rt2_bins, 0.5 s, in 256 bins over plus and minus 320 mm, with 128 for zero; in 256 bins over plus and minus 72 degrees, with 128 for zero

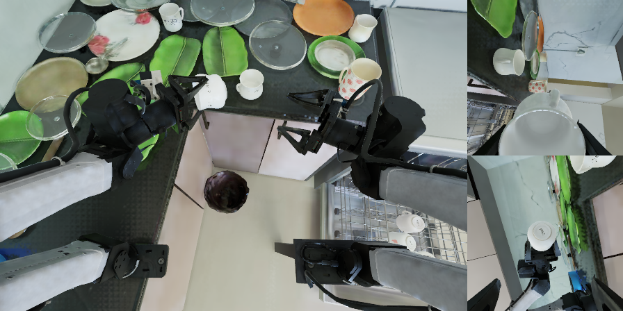R 304 -110 160, 45 89 -9, -25 3 -97, 91. L 352 80 167, 68 -71 -19, 12 -15 98, 69. Camera 54 -3 553, 36 2 -93, 2 -100 -1

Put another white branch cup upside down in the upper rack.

0 128 128 128 128 128 128 1 109 106 128 116 132 108 76
